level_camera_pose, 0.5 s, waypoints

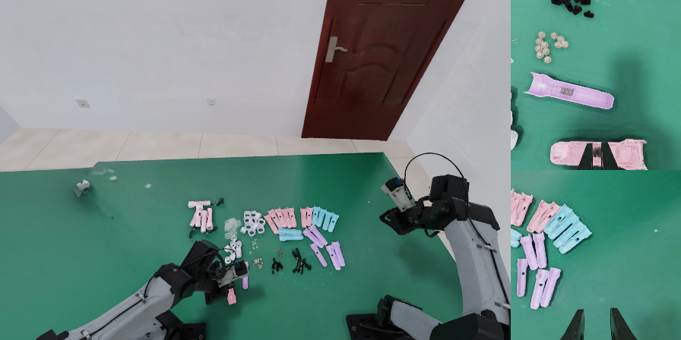R 405 610 366, -22 83 52, 92 0 39, 23. L -78 772 218, 54 83 14, 27 -2 -96, 9. Camera 807, 0 73 68, 100 0 0
R601652341478583552592500539023 L480693304554583514527498404009

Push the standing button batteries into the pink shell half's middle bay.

R601652342478583552592500539024 L479696303553584510528495404007
